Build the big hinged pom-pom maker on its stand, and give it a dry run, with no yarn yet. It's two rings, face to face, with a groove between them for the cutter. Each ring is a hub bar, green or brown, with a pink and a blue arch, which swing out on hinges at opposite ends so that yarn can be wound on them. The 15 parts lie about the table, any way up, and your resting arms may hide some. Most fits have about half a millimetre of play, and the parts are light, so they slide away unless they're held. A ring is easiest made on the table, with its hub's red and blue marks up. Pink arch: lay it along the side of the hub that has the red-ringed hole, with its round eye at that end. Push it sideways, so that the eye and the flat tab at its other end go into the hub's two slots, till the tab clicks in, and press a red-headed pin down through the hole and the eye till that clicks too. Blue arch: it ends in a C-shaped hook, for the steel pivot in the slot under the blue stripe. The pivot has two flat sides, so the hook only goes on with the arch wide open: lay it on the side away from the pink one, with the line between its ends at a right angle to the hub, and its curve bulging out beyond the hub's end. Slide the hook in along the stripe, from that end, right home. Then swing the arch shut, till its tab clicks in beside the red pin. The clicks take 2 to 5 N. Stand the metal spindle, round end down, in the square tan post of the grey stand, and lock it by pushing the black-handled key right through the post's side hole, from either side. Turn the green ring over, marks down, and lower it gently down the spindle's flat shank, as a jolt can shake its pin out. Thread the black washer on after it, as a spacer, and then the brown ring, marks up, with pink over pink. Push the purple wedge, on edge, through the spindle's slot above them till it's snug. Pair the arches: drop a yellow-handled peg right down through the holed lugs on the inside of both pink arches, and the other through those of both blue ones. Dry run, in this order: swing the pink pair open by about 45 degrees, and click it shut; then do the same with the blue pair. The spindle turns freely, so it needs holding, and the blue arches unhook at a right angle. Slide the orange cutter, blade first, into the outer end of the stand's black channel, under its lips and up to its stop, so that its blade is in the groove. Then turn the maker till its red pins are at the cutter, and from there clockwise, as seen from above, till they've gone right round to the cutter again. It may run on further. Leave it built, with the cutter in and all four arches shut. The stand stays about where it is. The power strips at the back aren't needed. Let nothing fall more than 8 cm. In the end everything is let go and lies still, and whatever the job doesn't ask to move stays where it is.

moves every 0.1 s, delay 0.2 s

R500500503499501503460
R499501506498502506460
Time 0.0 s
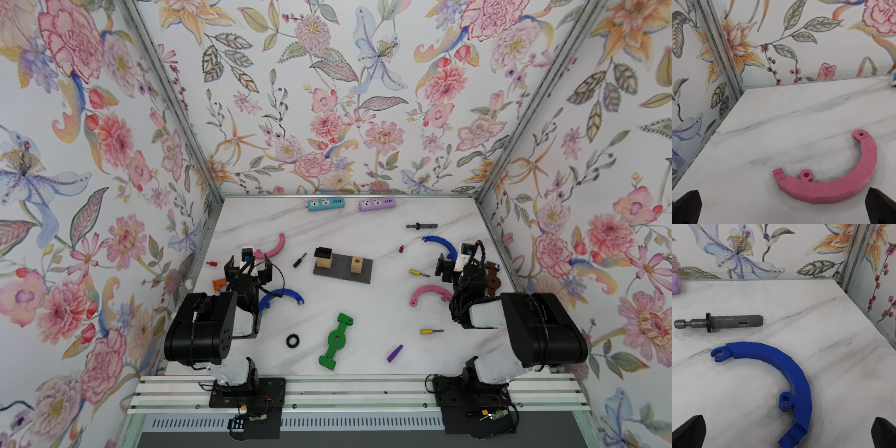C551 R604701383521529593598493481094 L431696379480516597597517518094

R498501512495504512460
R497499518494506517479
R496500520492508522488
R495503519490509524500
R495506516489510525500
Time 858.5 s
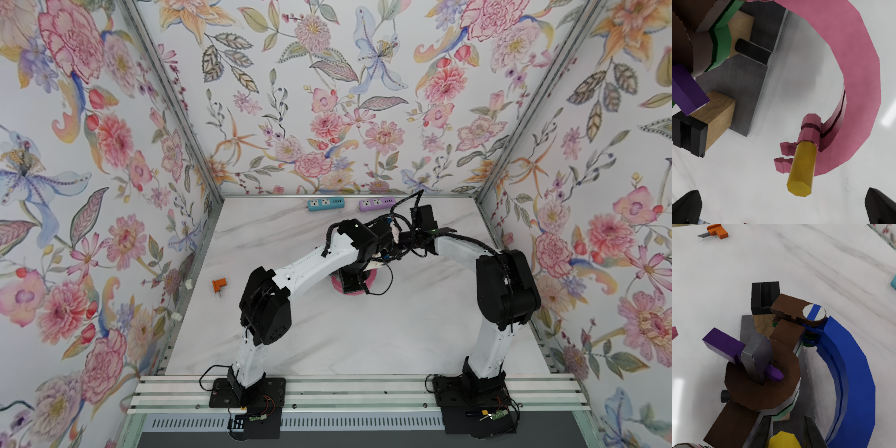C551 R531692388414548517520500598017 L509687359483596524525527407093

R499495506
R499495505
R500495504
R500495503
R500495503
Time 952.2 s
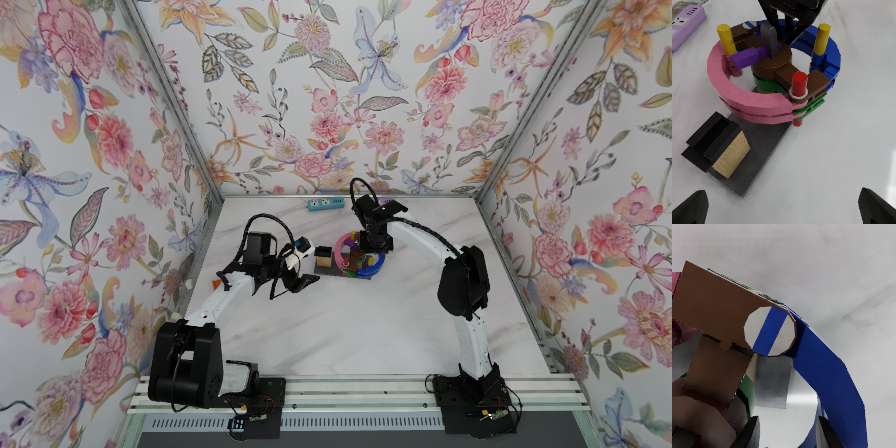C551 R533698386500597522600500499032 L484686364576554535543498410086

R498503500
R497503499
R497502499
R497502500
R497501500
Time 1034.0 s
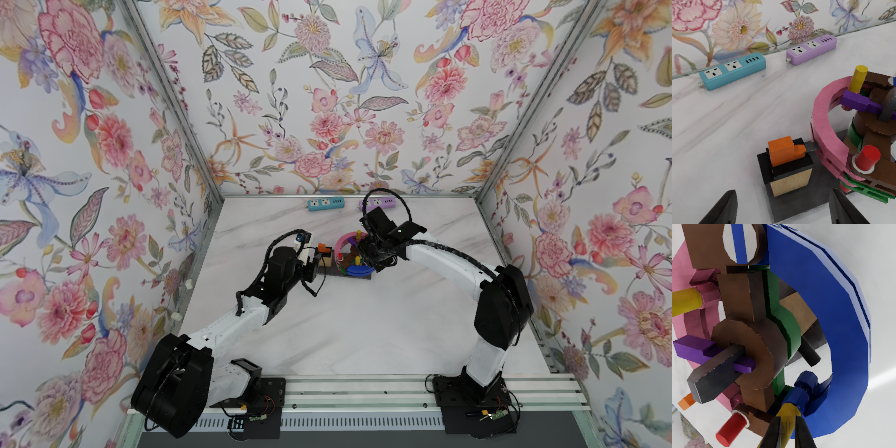C551 R524690374470589534556545430008 L484683375539543582591498458052

R487501502
R490504503
R492505503
R492504504
R490503505
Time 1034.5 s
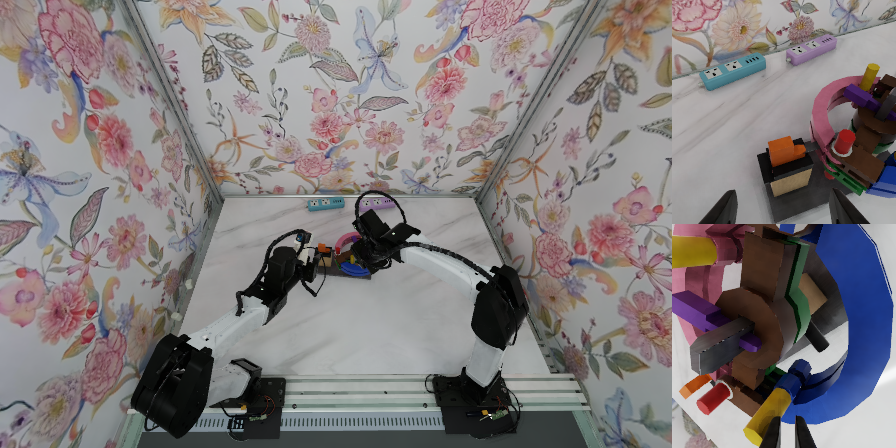C551 R519690372470589534555546430008 L484683375539543582591498458052

R489502505
R490503504
R493503503
R496503503
R498503503
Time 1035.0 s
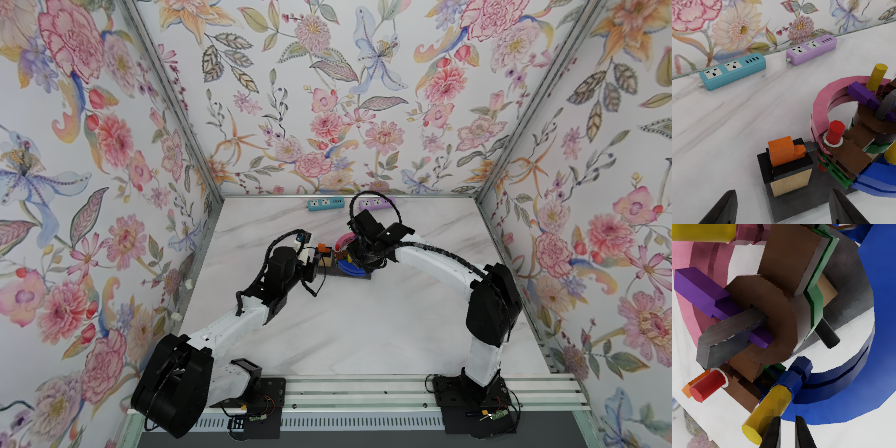C551 R516690373470589535555546430008 L484683375539543582591498458052

R499503503
R499503503
R499503503
R499503503
R499503503
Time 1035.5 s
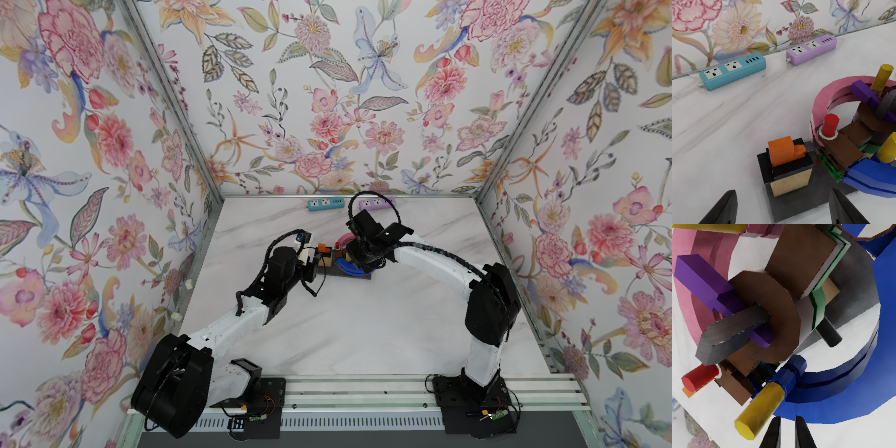C551 R516690373470589535555546430008 L484683375539543582591498458052

R499503503
R499503502
hold
hold
hold
hold
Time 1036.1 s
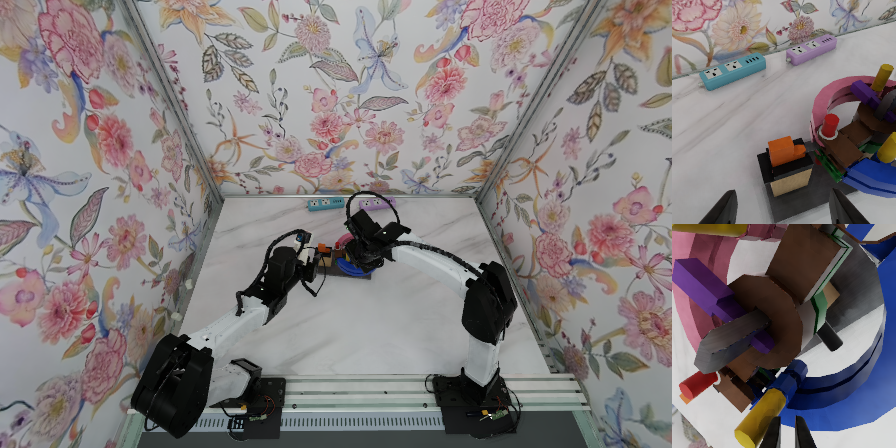C551 R515691373472590535555545429008 L484683375539543582591498458052

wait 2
R497500502
R494500504
R490499508
R488500509
R488499511
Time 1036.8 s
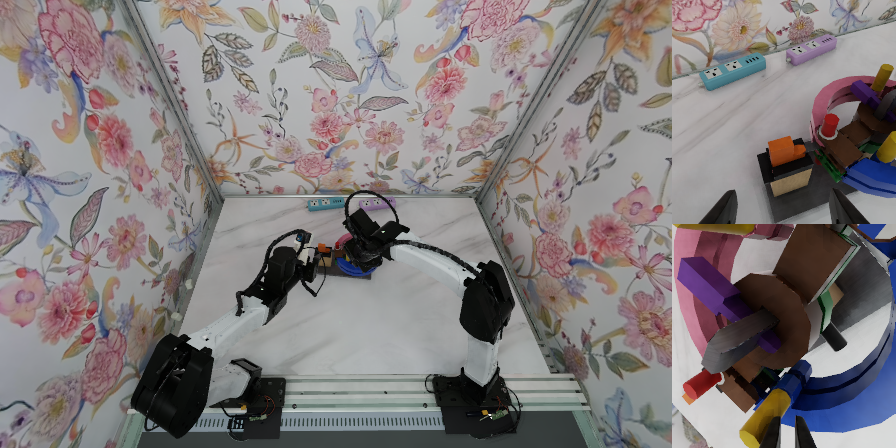C551 R514691374472590535555545429008 L484683375539543582591498458052

R489500512
R492501513
R494501514
R497502516
R499501517
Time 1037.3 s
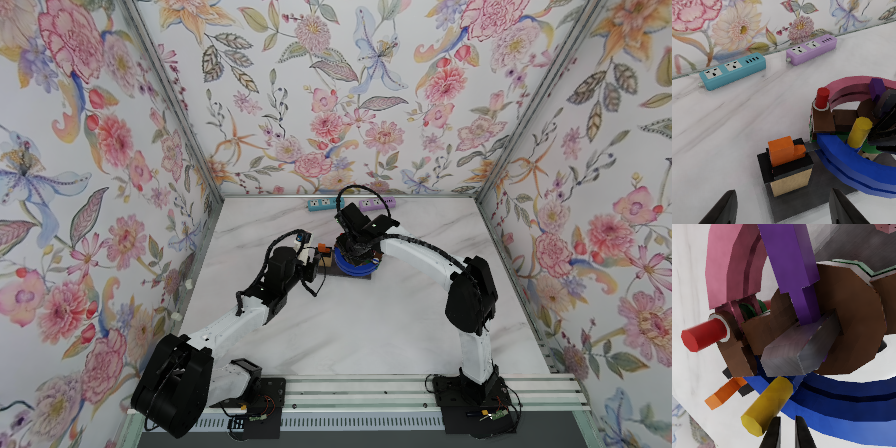C551 R509690379471589535555545430008 L484683375539543582591498458052

R501501518
R504502519
R506502518
R507503517
R508503516499497500500
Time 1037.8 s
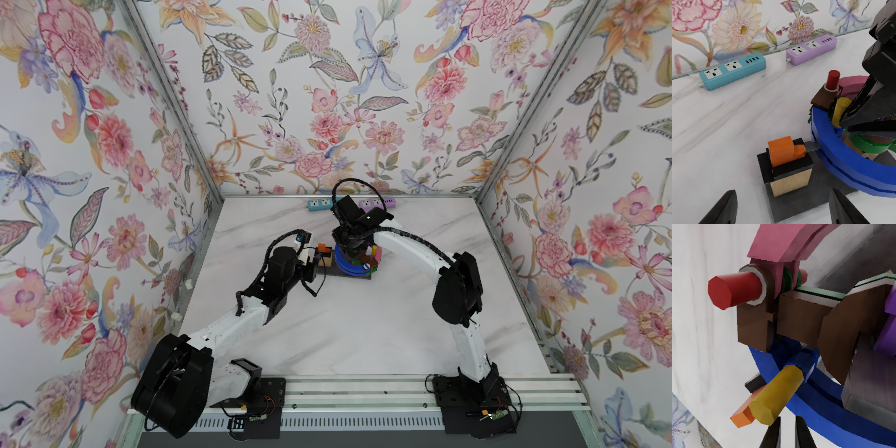C551 R506690386472589536554546429008 L484683375539543582591498458052

R509503515499497500500
R510502514498497500500
R510502514498497500500
R512502513498496501500
R514503510498496500500
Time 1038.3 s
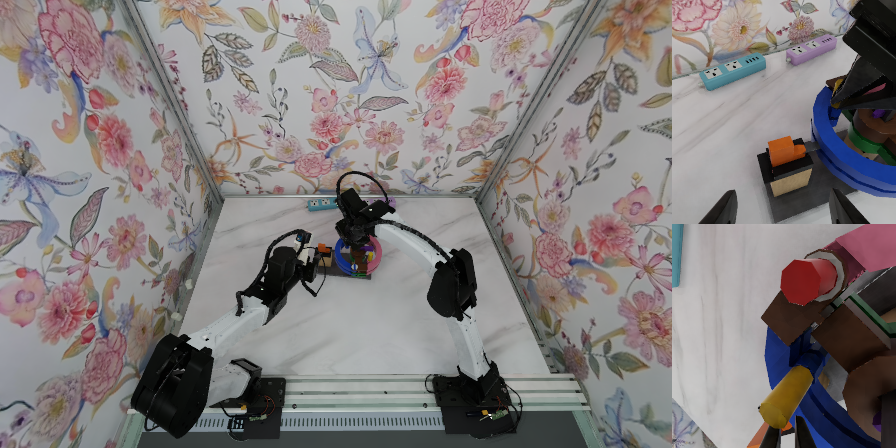C551 R509690393473589537554546429008 L484683375539543582591498458052

R511503506498496500500
R509503505499497501500
R507503503499497501500
R508503503499497501500
R508503503499497501500
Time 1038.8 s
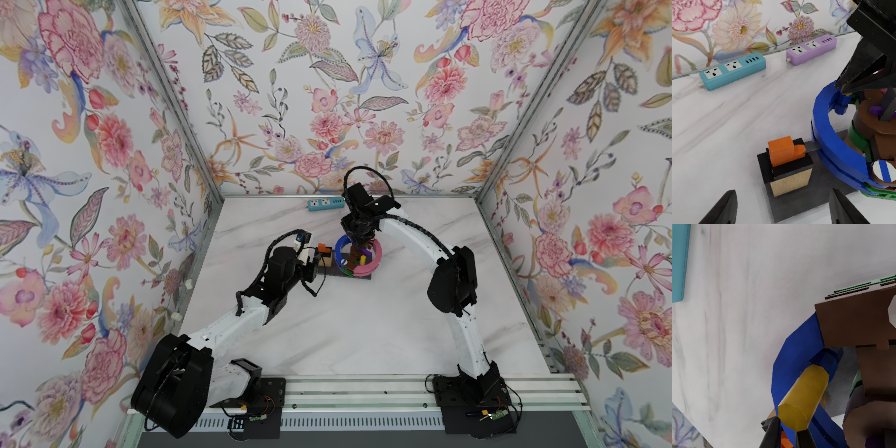C551 R514690397473589536554545429008 L484683375539543582591498458052

R509503503499497501500
R510502502499497501500
R509502501499497502500
R506500500499497502500
R503497500500497502500
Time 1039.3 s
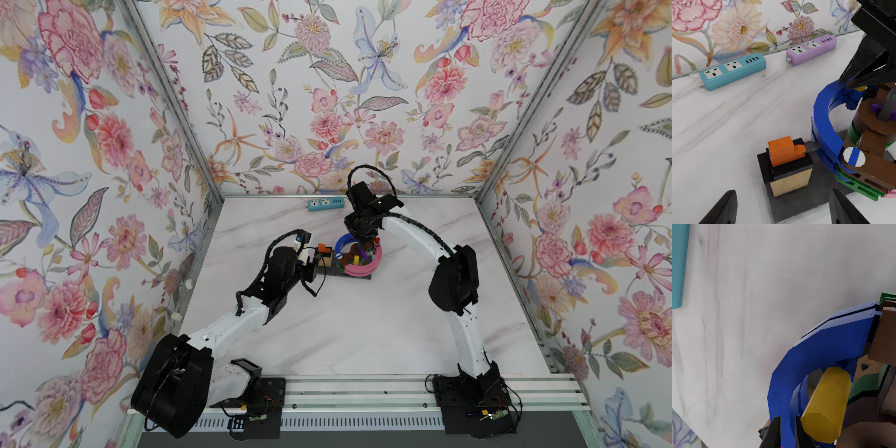C551 R516691399474590536555544429008 L484683375539543582591498458052

R501494500501497503500
R501494500501498503500
R500494499501498503500
R501494499500498502500
R501494499500498502500
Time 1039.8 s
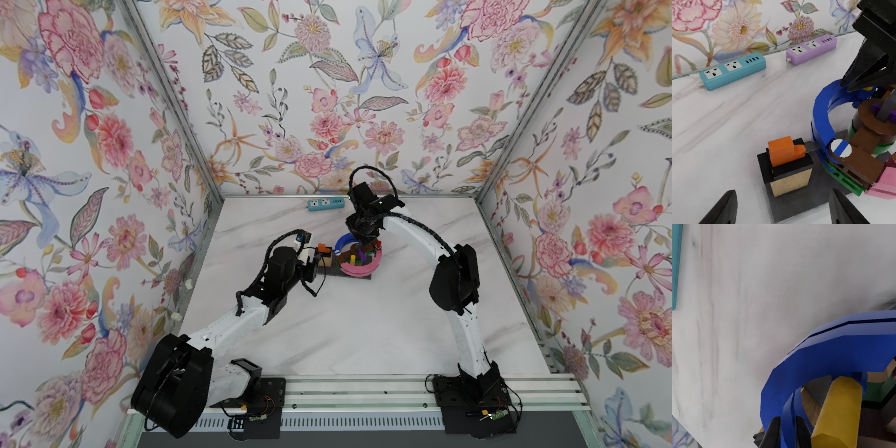C551 R517692399474590535555543429008 L484683375539543582591498458052

R501494499500498502500
R501494499501498502500
R501494499501498502500
R501494499501498503500
R501494499501498503500
R501494499500498502500
R501492500501498503500
R501491500501498503500
R501492500501498503500
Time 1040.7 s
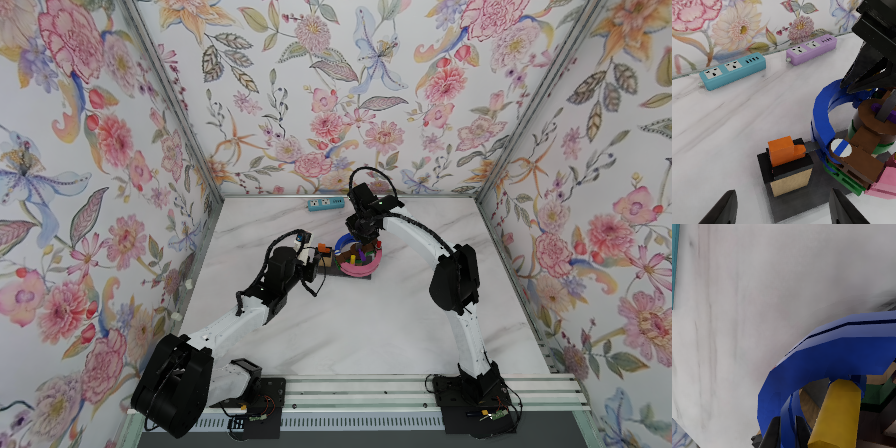C551 R517693399474590534555543429008 L484683375539543582591498458052

R502491500501498503500
R504491500501498503500
R506491500501498503500
R509490500501498503500
R510490500501498503500
R511487500502498503500
R512485501502499503500
R514485501503499503500
R514485502503499502500
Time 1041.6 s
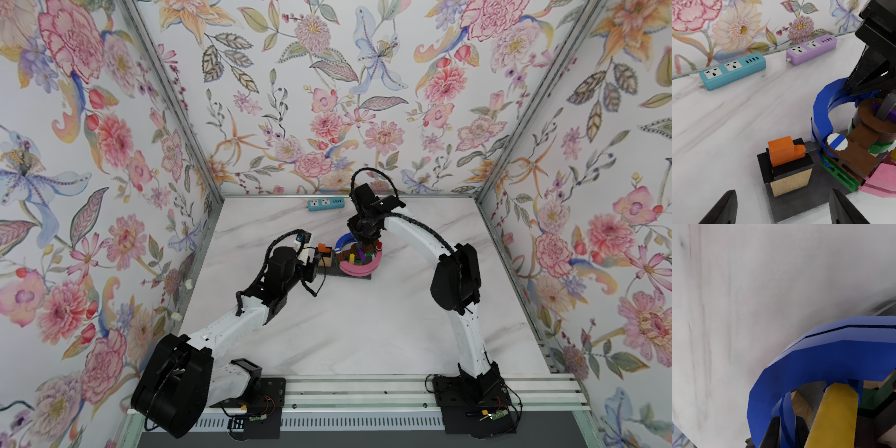C551 R519694398474591533556542428008 L484683375539543582591498458052

R514486502503499502500
R513486503503499502500
R512487503503499502500
R512487503503500501500
R511487504504500501500
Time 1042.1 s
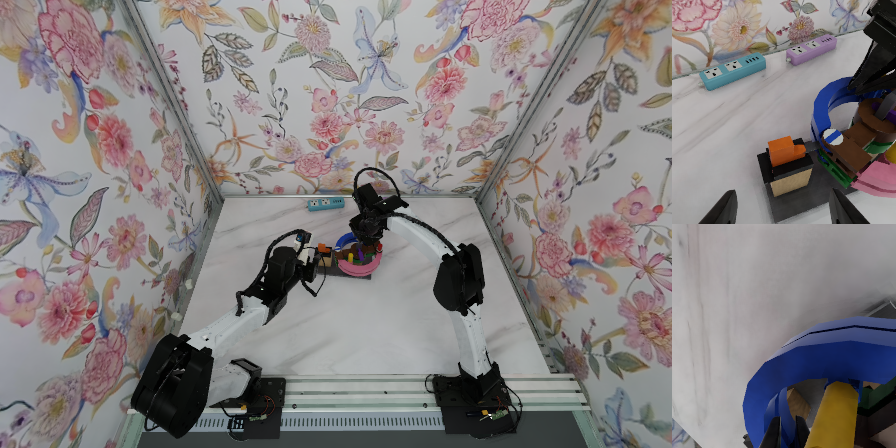C551 R520694398472591532556542428008 L484683375539543582591498458052

R511487504504500501500
R512487504504500501500
R511487504503500501500
R512487504503500501500
R512487504503500501500
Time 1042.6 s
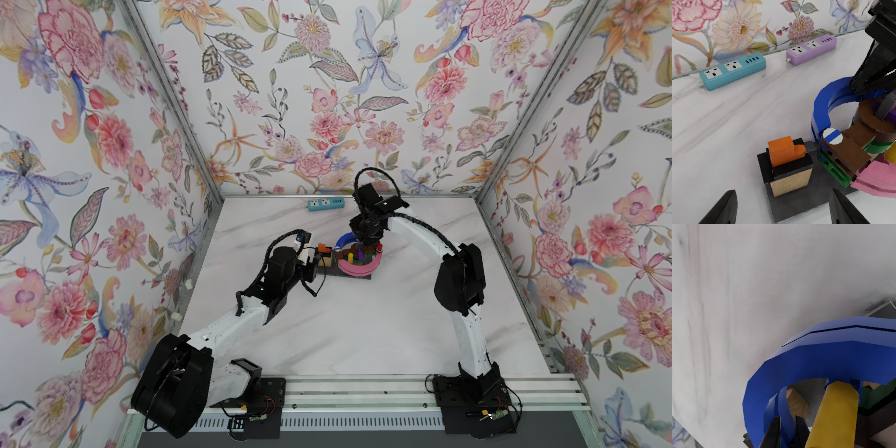C551 R520694398472591532556542429008 L484683375539543582591498458052

R512487504503500501500
R511487504503500501500
R511487504503500501500
R511488504503501500500
R510490504
R510491503
R510492503
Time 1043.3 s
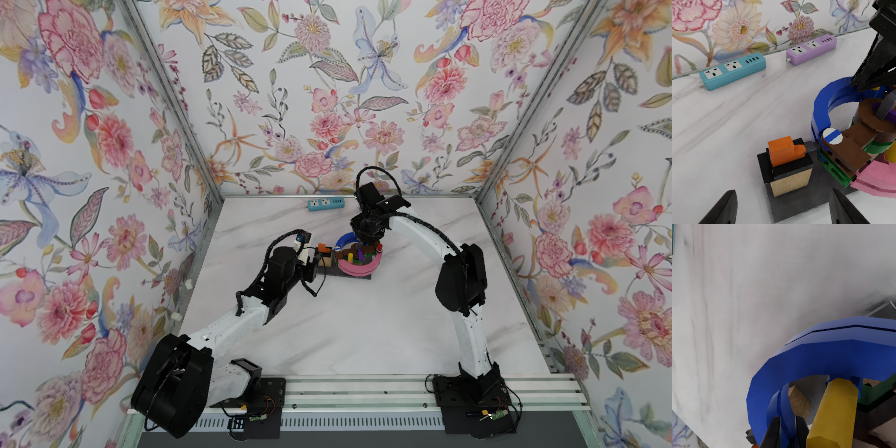C551 R520693398471590532555543429008 L484683375539543582591498458052

R510492503
R510492503
R510491503
R510492503
R509492504
R507495503
R506497503
R506497503
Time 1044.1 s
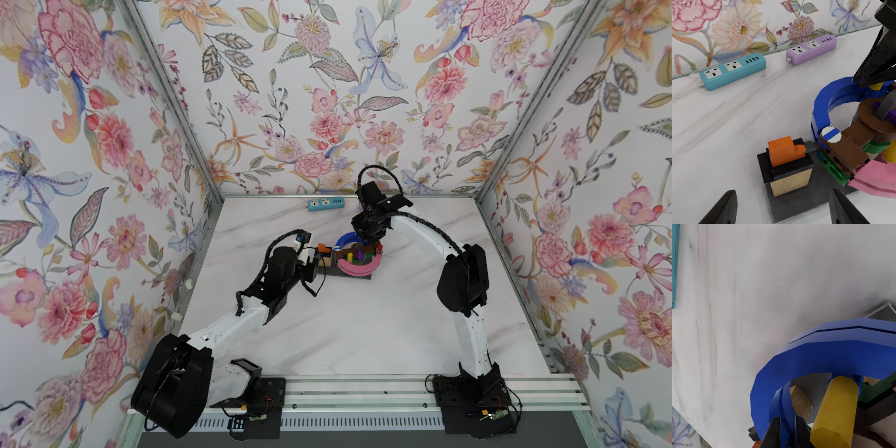C551 R521691398471590533555544429008 L484683375539543582591498458052

R506496503
R506497503
R506497503
R506496503
R506497503
R506497503
R506496503
R506496503
R510496503
R513496504
R518496502
R522496501
R525496500
R526497499
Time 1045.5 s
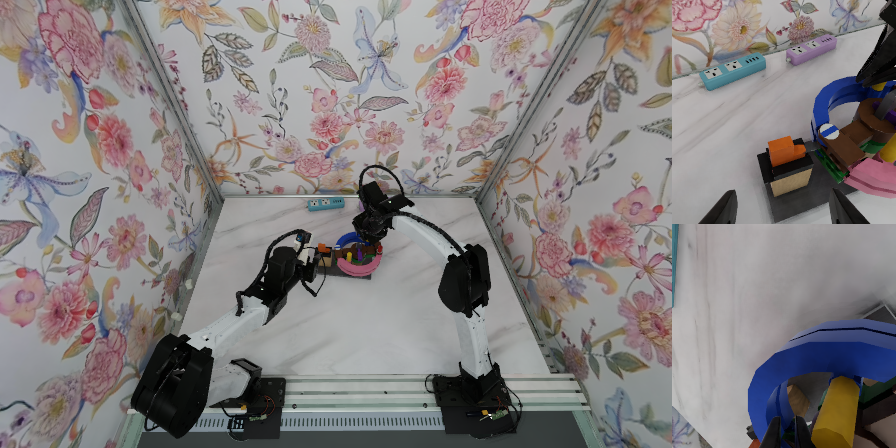C551 R522691397470590533555544429008 L484683375539543582591498458052

R520498494
R509496488502498501500
R502493485503497502500
R500492485503497502500
R497492484503497502500
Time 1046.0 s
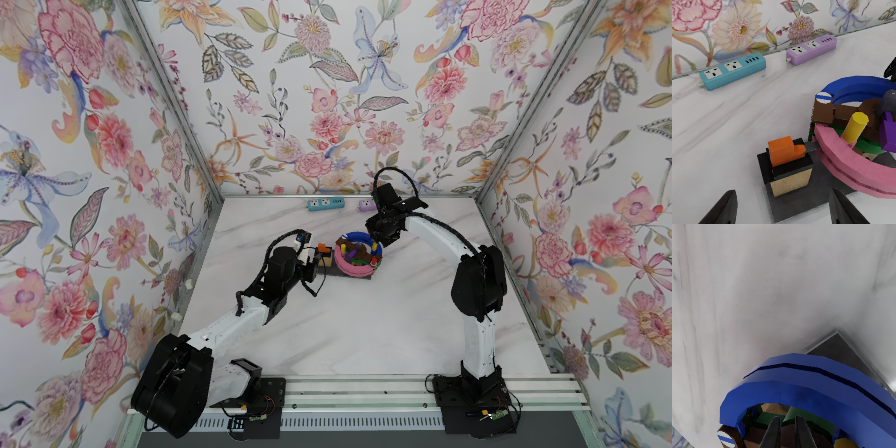C551 R533692395474591533554542427008 L484683375539543582591498458052

R496493484503497502500
R494495482502498502500
R492495481502498502500
R490495481502498502500
R490496481502499503500
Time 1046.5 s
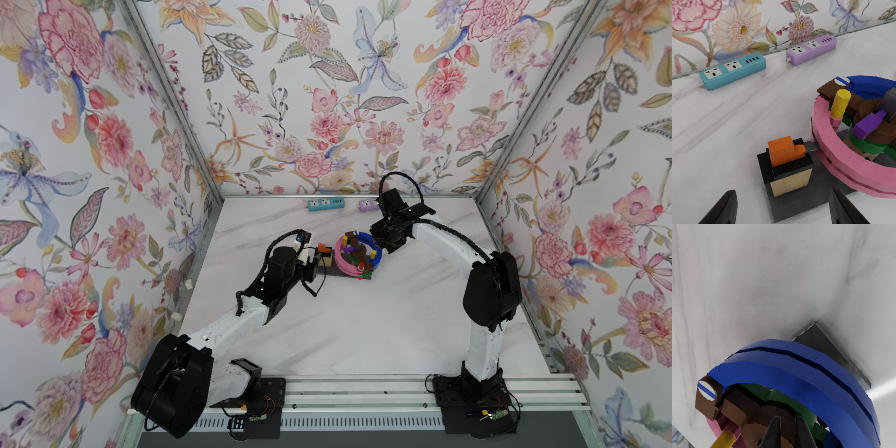C551 R536691389474591533555542428008 L484683375539543582591498458052

R490496482502499503500
R489497482502500503500
R487496484
R485497484
R484497484
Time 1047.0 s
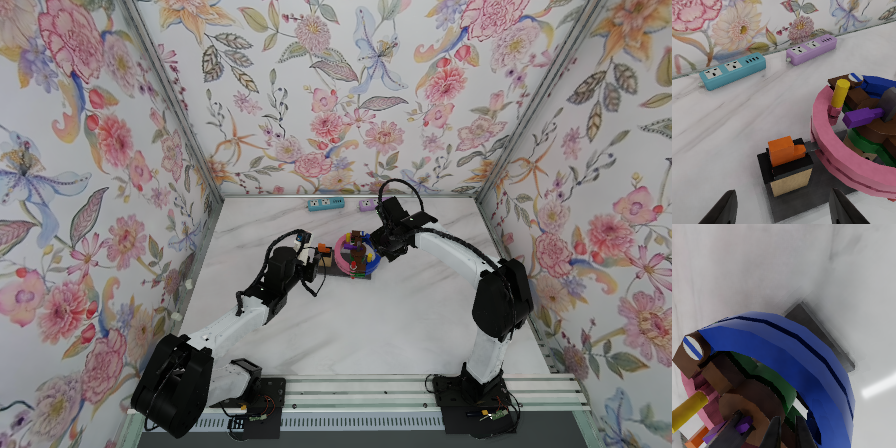C551 R535692383473590534556543429008 L484683375539543582591498458052

R484498485
R482497486
R481497487
R480498488
R480499489
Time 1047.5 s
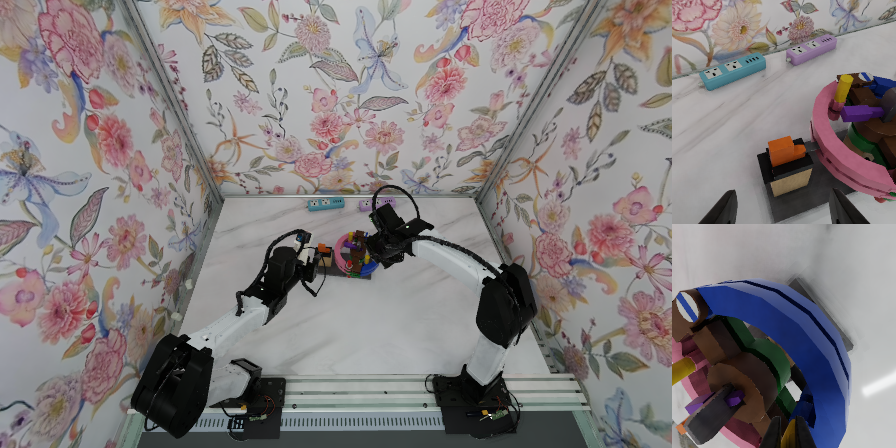C551 R530692377473590534556544430008 L484683375539543582591498458052

R479500491
R478501493
R477502495
R475503498
R474504501
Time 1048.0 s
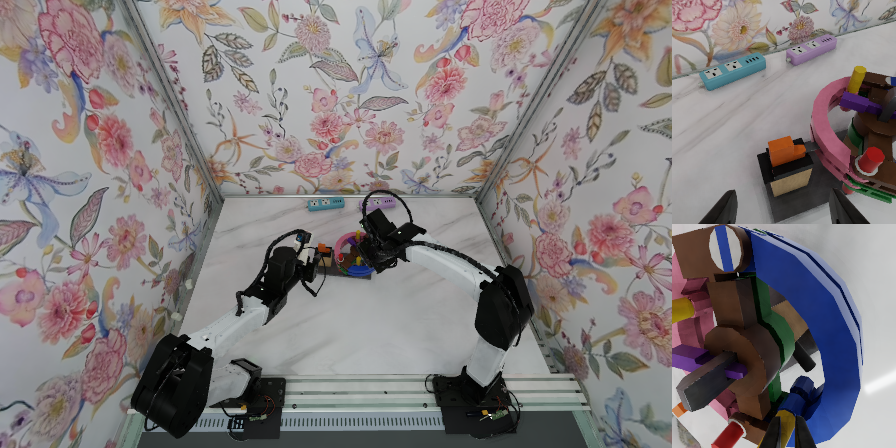C551 R525691373473590535556544430008 L484683375539543582591498458052

R474506502
R475506503
R476505504
R481504503
R484505502
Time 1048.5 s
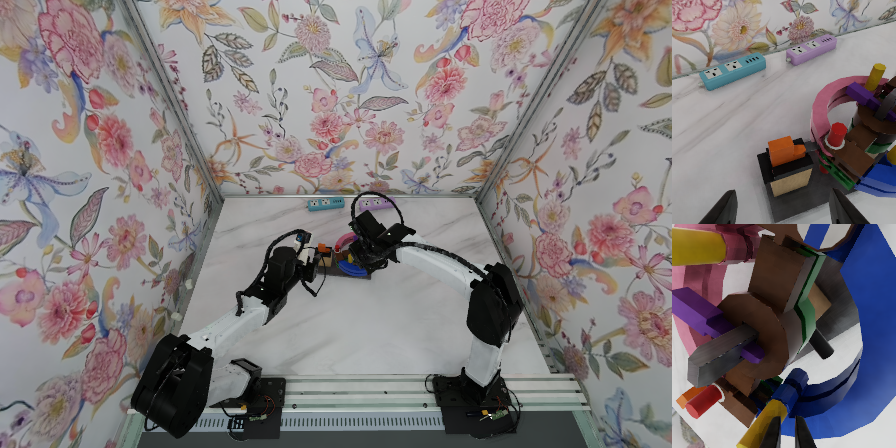C551 R518691374472589536555545430008 L484683375539543582591498458052

R486506501
R484506502
R485507501
R486507500
R487507500
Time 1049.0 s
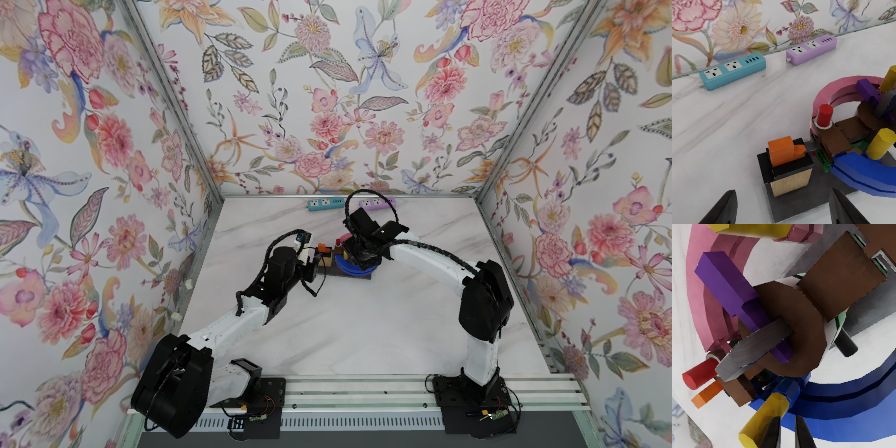C551 R514691376471588537554547430008 L484683375539543582591498458052

R488507500
R489507499
R491508497
R492508496
R492508496
